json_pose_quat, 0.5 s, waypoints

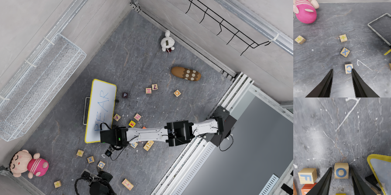R 352 61 17, -1 24 -97, 100 0 -1, 45. L 349 261 81, 65 0 -76, 0 -100 0, 45. Camera 321 -123 1210, 5 -6 -100, -80 -60 0
{"right": {"position": [0.352, 0.061, 0.017], "rotation": [0.089, -0.701, -0.703, -0.083], "gripper": 0.045}, "left": {"position": [0.349, 0.261, 0.081], "rotation": [0.001, 0.937, -0.002, 0.350], "gripper": 0.045}}

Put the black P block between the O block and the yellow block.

{"right": {"position": [0.364, 0.055, 0.074], "rotation": [0.089, -0.714, -0.681, -0.137], "gripper": 0.052}, "left": {"position": [0.348, 0.261, 0.081], "rotation": [0.002, 0.935, 0.003, 0.354], "gripper": 0.044}}
